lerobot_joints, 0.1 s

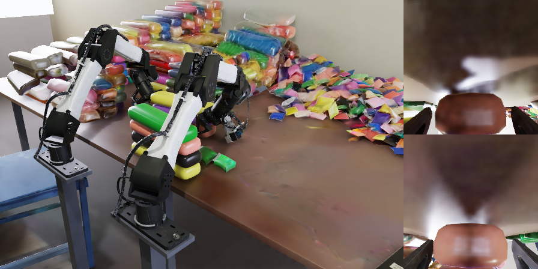R joints 19 146 126 -61 -35 104, 463 47 30, -7 59 -80, -99 -13 -1, 93. L joints 20 136 108 -70 36 -75, 434 270 29, 10 -59 -80, 99 14 2, 93. Camera -413 -786 529, 66 64 -40, 70 -72 0
{"right_j1.pos": 18.9, "right_j2.pos": 146.1, "right_j3.pos": 126.3, "right_j4.pos": -61.3, "right_j5.pos": -35.4, "right_j6.pos": 104.2, "right_grip.pos": 99, "left_j1.pos": 20.4, "left_j2.pos": 136.1, "left_j3.pos": 108.4, "left_j4.pos": -70.0, "left_j5.pos": 35.6, "left_j6.pos": -74.8, "left_grip.pos": 99}

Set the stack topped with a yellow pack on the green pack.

{"right_j1.pos": 19.0, "right_j2.pos": 145.6, "right_j3.pos": 125.9, "right_j4.pos": -60.6, "right_j5.pos": -34.9, "right_j6.pos": 104.2, "right_grip.pos": 100, "left_j1.pos": 20.2, "left_j2.pos": 135.2, "left_j3.pos": 107.9, "left_j4.pos": -69.8, "left_j5.pos": 34.9, "left_j6.pos": -75.1, "left_grip.pos": 100}
